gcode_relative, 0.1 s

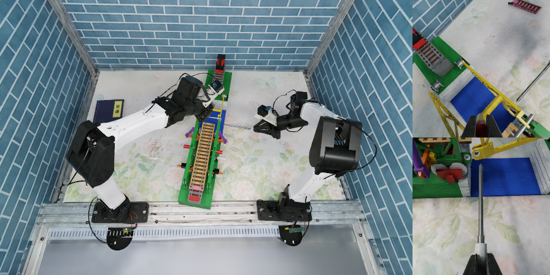R 314 -221 108, 16 76 -63, 98 -21 -1, 11. L 362 -28 205, 55 -58 -61, -80 -57 -19, 12. Camera -171 13 890, 49 -3 -87, -1 -100 2

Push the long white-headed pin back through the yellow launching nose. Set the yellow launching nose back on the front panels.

T1 G91 G1 X0.0 Y0.0 Z0.0 A0.0 B0.0 C0.0 S0.0
T2 G91 G1 X-0.5 Y0.4 Z-1.1 A0.0 B0.0 C0.0 S0.0
